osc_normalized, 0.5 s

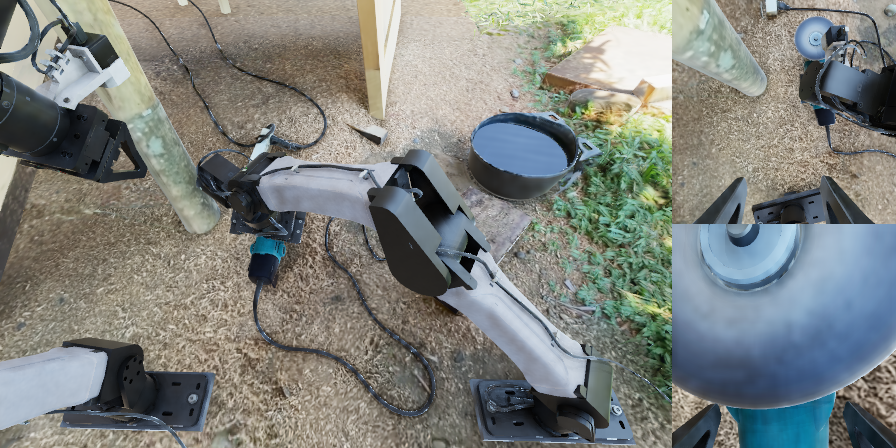R 329 150 54, 46 7 -88, -10 -99 -13, 92. L 211 277 334, 44 -12 -89, -26 -97 0, 56. Camera -82 -4 600, 61 3 -79, 3 -100 -2

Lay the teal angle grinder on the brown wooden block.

[0.002, 0.004, -0.002, 0.000, 0.000, 0.000, -0.99, 0.000, 0.000, 0.000, 0.000, 0.000, 0.000, -0.21]
